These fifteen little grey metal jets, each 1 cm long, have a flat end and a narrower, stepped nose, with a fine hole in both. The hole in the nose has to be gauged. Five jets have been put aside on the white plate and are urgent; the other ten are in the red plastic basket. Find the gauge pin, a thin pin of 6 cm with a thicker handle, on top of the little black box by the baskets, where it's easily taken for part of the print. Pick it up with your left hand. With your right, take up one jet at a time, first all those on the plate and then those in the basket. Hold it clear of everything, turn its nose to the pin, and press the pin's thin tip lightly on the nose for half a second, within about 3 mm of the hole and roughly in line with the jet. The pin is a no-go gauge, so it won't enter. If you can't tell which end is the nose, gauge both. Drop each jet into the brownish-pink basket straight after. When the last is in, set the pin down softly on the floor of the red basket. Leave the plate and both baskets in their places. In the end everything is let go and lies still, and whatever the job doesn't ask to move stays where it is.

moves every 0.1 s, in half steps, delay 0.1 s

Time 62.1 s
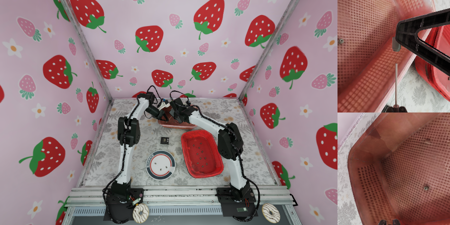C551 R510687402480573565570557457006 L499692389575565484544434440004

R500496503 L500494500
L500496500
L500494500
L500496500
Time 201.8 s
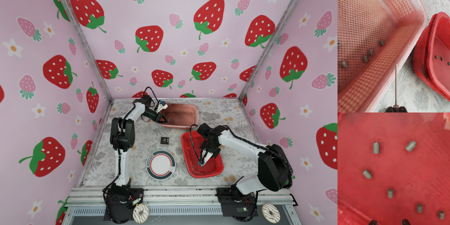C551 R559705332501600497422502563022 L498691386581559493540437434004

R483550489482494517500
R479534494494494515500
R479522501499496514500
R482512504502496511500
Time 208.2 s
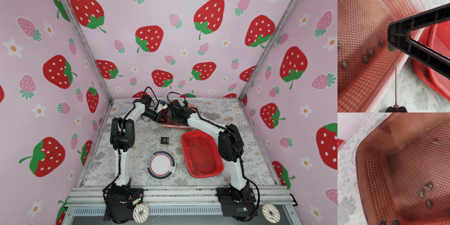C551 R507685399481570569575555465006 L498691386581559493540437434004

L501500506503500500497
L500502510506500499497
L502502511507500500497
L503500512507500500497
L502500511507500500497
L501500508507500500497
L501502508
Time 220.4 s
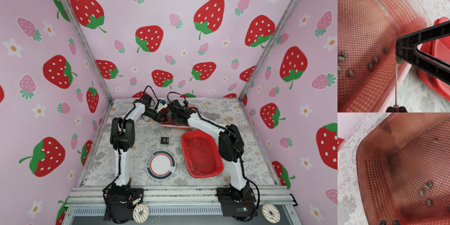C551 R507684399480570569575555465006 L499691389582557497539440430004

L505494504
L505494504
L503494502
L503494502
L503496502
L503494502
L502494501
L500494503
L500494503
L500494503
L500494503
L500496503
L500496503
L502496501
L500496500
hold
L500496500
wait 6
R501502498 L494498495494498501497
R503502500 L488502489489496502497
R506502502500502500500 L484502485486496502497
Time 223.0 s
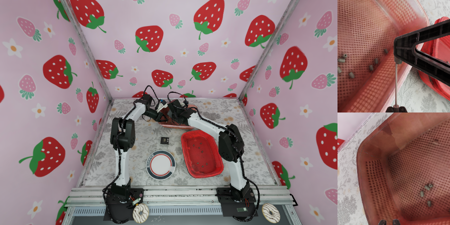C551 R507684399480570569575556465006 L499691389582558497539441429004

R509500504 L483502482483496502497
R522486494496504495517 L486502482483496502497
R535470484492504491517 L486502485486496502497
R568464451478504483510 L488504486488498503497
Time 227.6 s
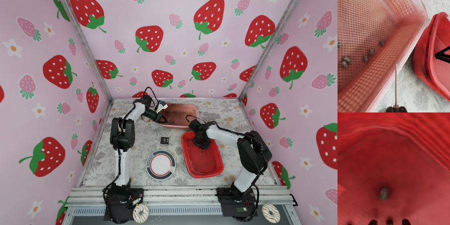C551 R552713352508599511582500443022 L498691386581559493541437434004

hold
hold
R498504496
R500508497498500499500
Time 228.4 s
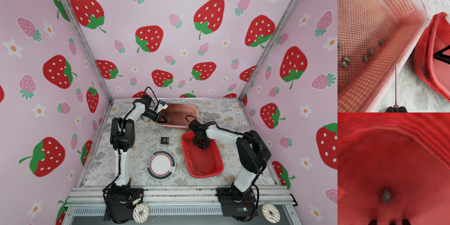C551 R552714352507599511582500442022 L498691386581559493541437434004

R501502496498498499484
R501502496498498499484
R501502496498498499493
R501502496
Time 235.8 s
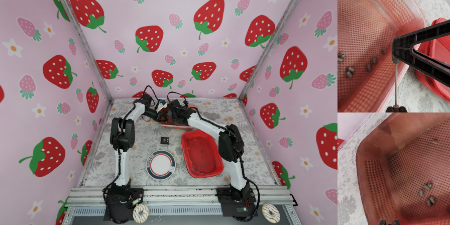C551 R507684399481570569575555465006 L499690389582557497538440430004

R500506497 L501502506
R500506497 L499504504
R500506497 L500504503
R499508494 L500504503
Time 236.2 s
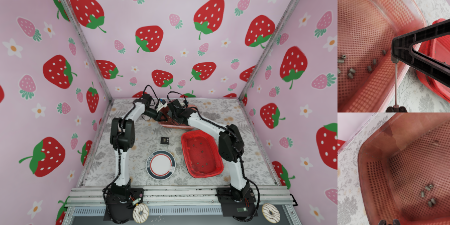C551 R507684400481570569575556465006 L499690389582557497538441429004

R499508494 L500504503
R499508494 L500504503
R501508496 L502504501
R501508496 L502506501
R501508496 L502506501
R501508496 L502504501
R501508496 L502504501
R501508496 L502504501
R501506496 L502504501
R500504497
R498502496
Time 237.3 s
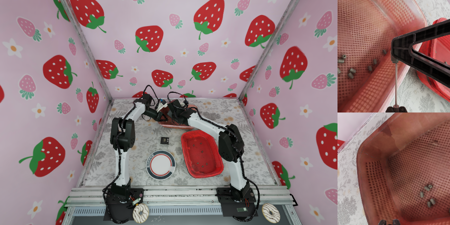C551 R507684400481570569575556465006 L499690389582557497538441429004

R498502496
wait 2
L494504495494498501497
L488506489489496502497
L484508485488496503497
L486508479484496505497
L486510479484496505497
L486508479485496504497
L489508482486498505497
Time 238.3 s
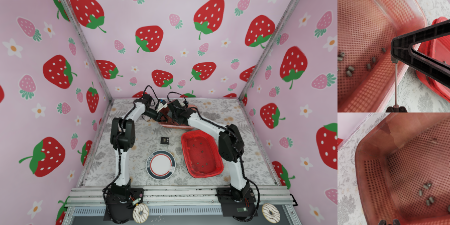C551 R507685399481571568575555464006 L499690388582557496539440430004

L491508483488498503497
L492508481488498503497
R500496503 L493508482488498503497
R500496503 L493508482488498503497
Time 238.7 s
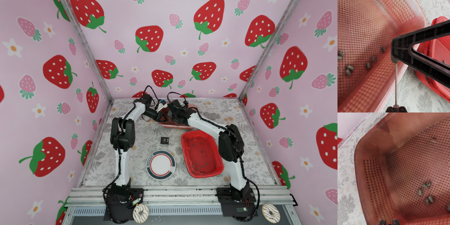C551 R507685399481571568576555464006 L499690388582558495539439431004

R500496503 L493508482488498503497
R500496503 L493508482488498503497
R500496503 L493508482488498503497
R500496503 L493506482489500504497
R499494504 L494506485490500503497
R501494506 L494506488493500502497
R504492508 L496504492
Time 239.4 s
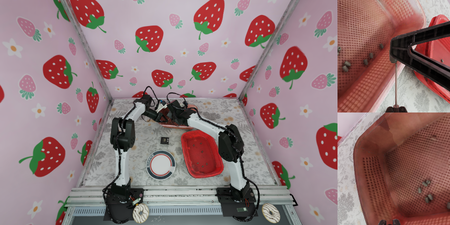C551 R507685398481571567576554465006 L499691387581558494540437433004

R504492508 L496504495
R504494508 L495504496
R504494508 L497502498
R504494508
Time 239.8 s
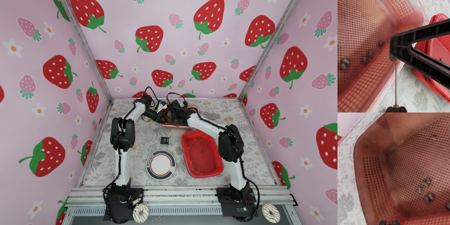C551 R507685398481571567576554465006 L498691386581558493540436434004

R502494507
R501494506
R501494506
R501494506
R499494504
R500496503
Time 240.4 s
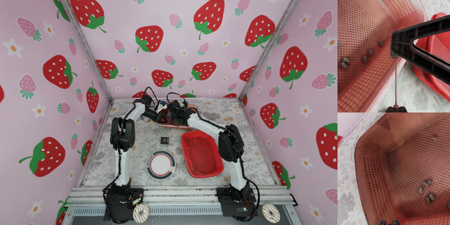C551 R506685398480571568576555465006 L498691386581558493540436434004

R500496503
R500496503
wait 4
L496496505
L493496510504498498497
L496494509
L500494507
L505494504
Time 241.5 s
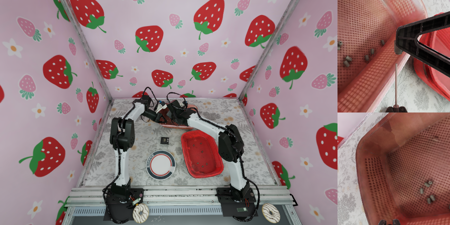C551 R506685398480570568576555465006 L497691386581558493540436434004

L509494502
L508492503
L508492503
L508488503
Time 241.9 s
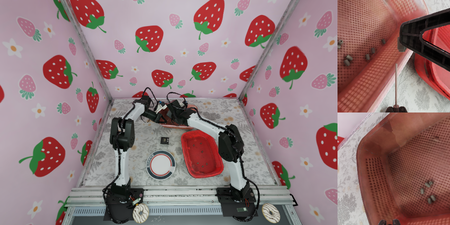C551 R506684398480570568576555465006 L497692386581558493540436434004

L508488503
L506490502
L504490501
L503490500
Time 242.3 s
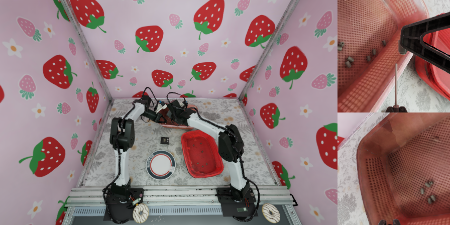C551 R506684398480570568576555465006 L497692387581558494541437434004

L503492500
hold
hold
hold
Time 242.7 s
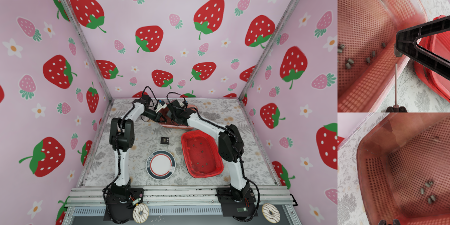C551 R506684398480570568576555465006 L497691387581558495541437434004

hold
L504502498
L505502496498502499497
L507502498
L506502499
L506502499
L504502498
L503502500
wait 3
L505500504503502500497
L508500506506504499497
L508500509508504499497
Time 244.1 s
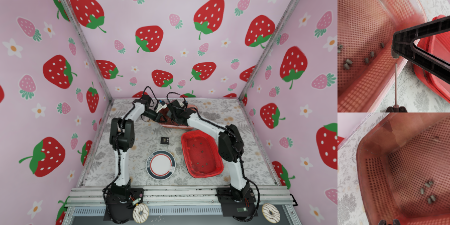C551 R506684399480570568576555465006 L498690387581558495540437433004

L509502512508502499497
L504506511506502499497
L502506511
L501506508
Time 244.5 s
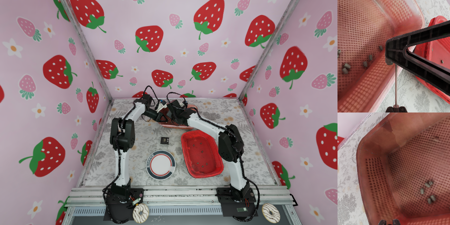C551 R506684399480570568576555465006 L499689387582558495539439431004

L501508508
L500510507
L500510507
L501512506
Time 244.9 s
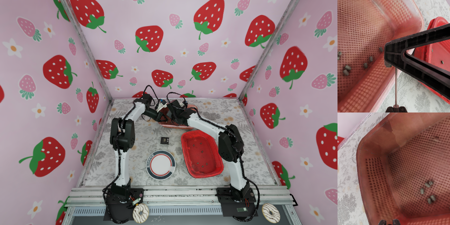C551 R506684399480570568576555465006 L499689388582557496539439431004

L501512506
L499508504
L500506503
R498496499 L498504503
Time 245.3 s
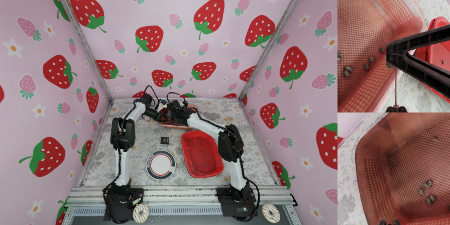C551 R506685399481571568576555465006 L499690388582557495538439430004

R498496499 L499504502
R498496499 L499504502
R498496499 L499504502
R498496499 L499504502
L499504502
R498498499 L499504502
R497498498 L497504500
R497498498 L497504500
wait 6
L499500494
L496496489
L494498485
L490498480
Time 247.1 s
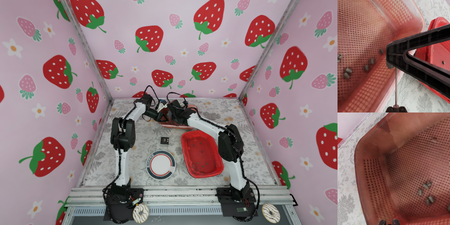C551 R507685399481571568576554464006 L500690388582556495537439430004

R499494502 L487498480
R496492505 L483498479
R496490505505500504500 L481496488494496508497
R496490505505500504500 L478498496487494510497
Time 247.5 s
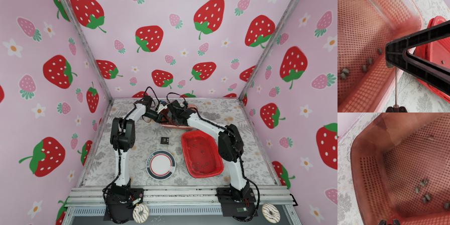C551 R507686398481572567576554464006 L500692387583556495536439430004

R500494503 L481488498488494506497
R504500498 L486484499490496503497
R505502496 L490488493492498501497
R504504495 L494488491493500502497
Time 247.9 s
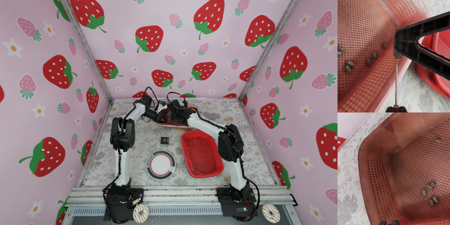C551 R506684399480570569575556465006 L498692387581558495540438432004

R504504495 L498488493
R505504496 L499486494
R505504496 L499486494
R505504496 L499486494
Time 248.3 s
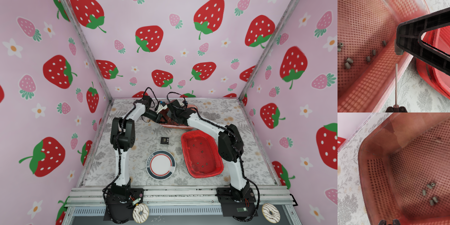C551 R506684399480570569575556465006 L498693387581559494540438433004

R504504495 L499484494
R504504495 L499484494
R504502495 L499484494
R505500496 L499486494
R504498498 L499490494
L501494496
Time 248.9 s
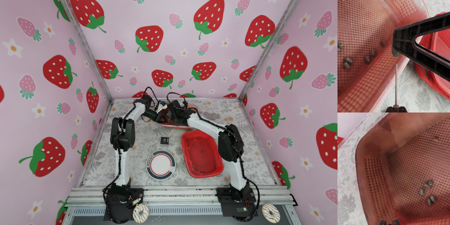C551 R507685399480570568576555465006 L498692387581559493541437434004

L501494498
L502492501
L502492501
L502494501
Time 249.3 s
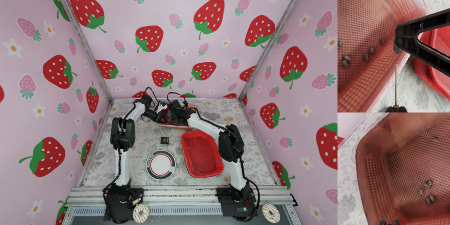C551 R507685399480570568576555465006 L498692386580559493541437434004

L500496500
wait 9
L502494501501500496497
L503492502
L503492502504500495497
L504492505505500494497
L505492504505500494497
L503492502504500495497
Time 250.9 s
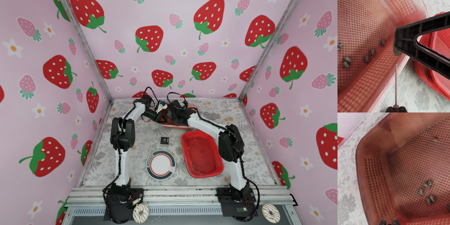C551 R507685399480570568576555465006 L498691387581559493540437434004

L503492500
L503492500
L503492500
L503492500
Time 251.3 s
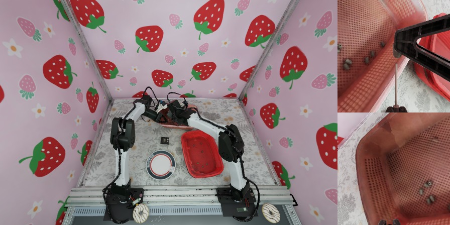C551 R507685399480570568576555465006 L498691387581558494540437433004

L500494500
L500496500
hold
hold
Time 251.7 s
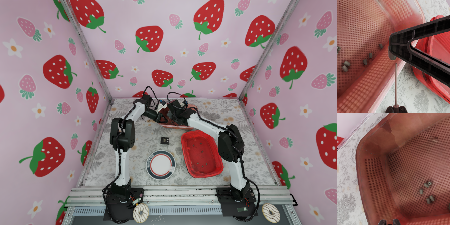C551 R507685399480570568576555465006 L498690387582557494539437433004

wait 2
L499502502
L499504504503500502497
L500504507
L501504508506500502497
L504504511508500503497
L506502512509502502497
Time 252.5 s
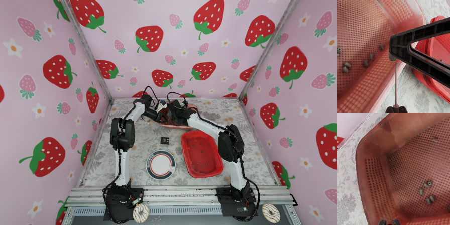C551 R507685399480570568576555465006 L499690387582557495539438432004

L506504509506502502497
L503504510506500502497
L501504508506500502497
L502504507
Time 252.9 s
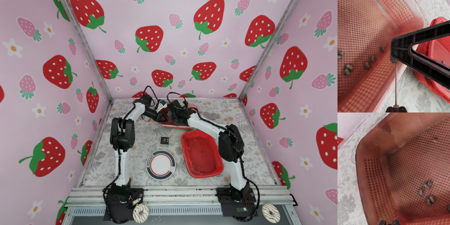C551 R507685399481570569576555465006 L499690388582557496539439431004

L502504507
L504504505
L501502506
L501502506
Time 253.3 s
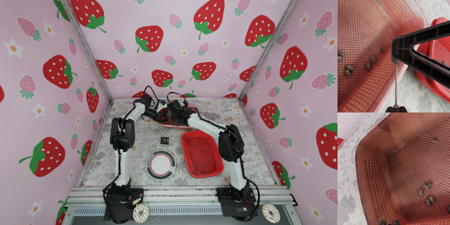C551 R507685399481570569576555465006 L499690388582557496539439431004

L498502506
L499504504
L499504504
hold
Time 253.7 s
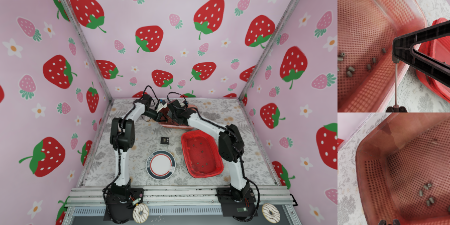C551 R507684399481570569576555465006 L499690389582557497539440430004

hold
hold
hold
hold
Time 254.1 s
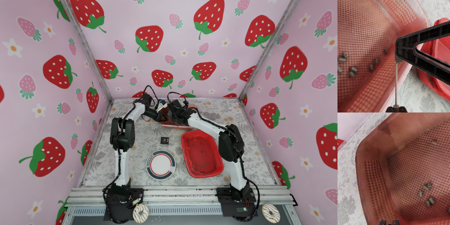C551 R507684399481570569576555465006 L499691389582558498539441430004

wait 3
L496502492494500501497
L490502487489498502497
L488504483486498502497
L489504482486498502497
L491502483486500502497
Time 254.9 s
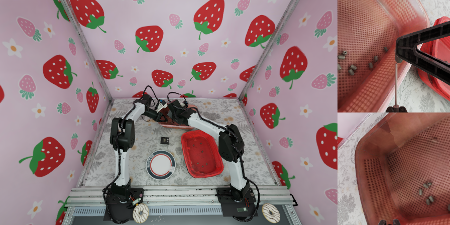C551 R507685399480571568576555465006 L498691389581558497540440431004

L492502484487500500497
L492502487489500502497
L496500489492500501497
L499500492494500501497
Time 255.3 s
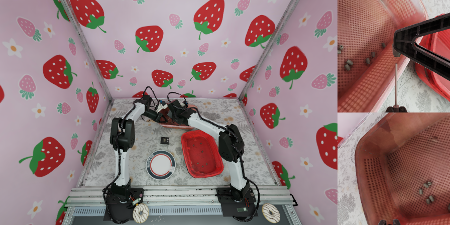C551 R507685399480571568576555465006 L498691387581559495540438433004

L499500492
L499500492
L498500493
L498500493
L498500493
L498500493
L498500493
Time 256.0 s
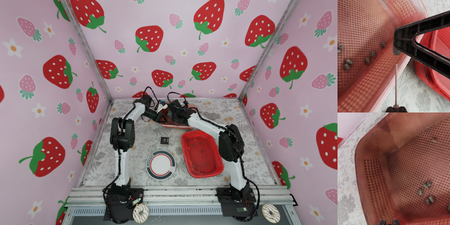C551 R507685399480571568576555465006 L498691387581559495540438433004

L498500493
L499500494
hold
hold
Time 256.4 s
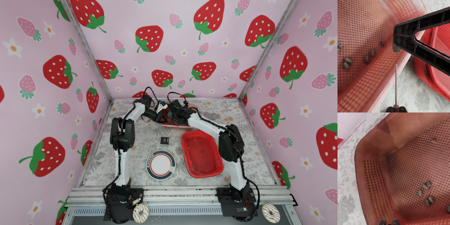C551 R507685399481570568576555465006 L498691386581559494541437434004

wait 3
L503498502501502498497
L504496505504502498497
L507496508505502496497
L507494510508502496497
L506496509507502498497
L506496509507502498497
L506496509507502498497
L503496510507502498497
L503496510507500498497
L503496510505500496497
L504496508
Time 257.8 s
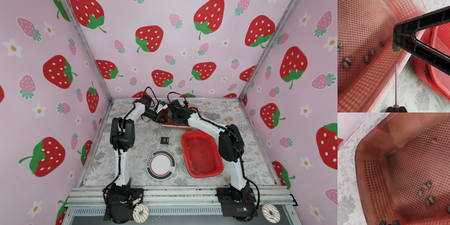C551 R507685399481570568576555465006 L498691387581559494541437433004

L502496504
L502496501
hold
hold
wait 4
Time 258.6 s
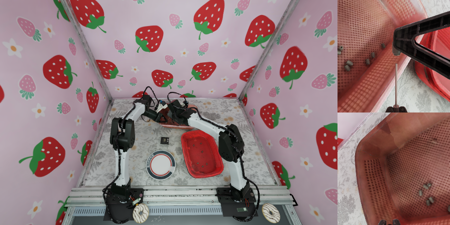C551 R507685399481570568576555465006 L498691387581558495540438433004

hold
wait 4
L502504501502502501497
L502504504505502504497
L504504505505502504497
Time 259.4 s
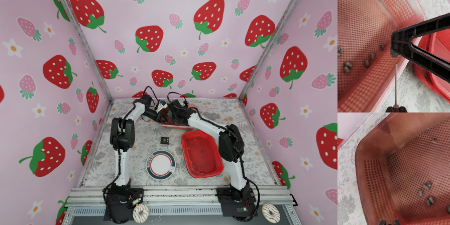C551 R507685399481570568576555465006 L498690387582558495539438432004

L502508507505500504497
L506508509508500503497
L506510512508500503497
L506510509506500505497
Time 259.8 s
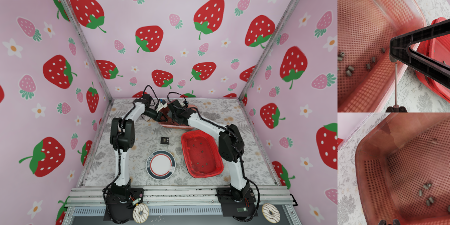C551 R507685399481570569576555465006 L499690388582557496539440430004

L505510506505500504497
L504512505
L502512504
L502512504
